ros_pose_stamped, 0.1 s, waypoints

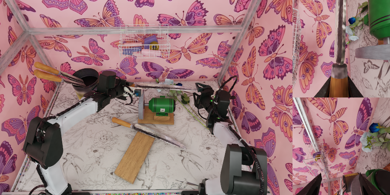R 446 -304 249, 94 27 -18, -19 0 -98, 62. L 484 21 242, 69 -58 -43, -51 3 -86, 25. Camera -119 -51 882, 63 0 -77, -1 -100 -1
right_pose: {position: {x: 0.4460, y: -0.3044, z: 0.2485}, orientation: {x: -0.601, y: 0.477, z: -0.371, w: 0.523}}
right_gripper: {position: 0.0615}
left_pose: {position: {x: 0.4841, y: 0.0209, z: 0.2415}, orientation: {x: -0.474, y: 0.701, z: -0.511, w: 0.149}}
left_gripper: {position: 0.0251}

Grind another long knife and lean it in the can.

right_pose: {position: {x: 0.4502, y: -0.3027, z: 0.2498}, orientation: {x: -0.596, y: 0.480, z: -0.373, w: 0.525}}
right_gripper: {position: 0.0193}
left_pose: {position: {x: 0.4845, y: 0.0217, z: 0.2410}, orientation: {x: -0.473, y: 0.701, z: -0.512, w: 0.150}}
left_gripper: {position: 0.0000}
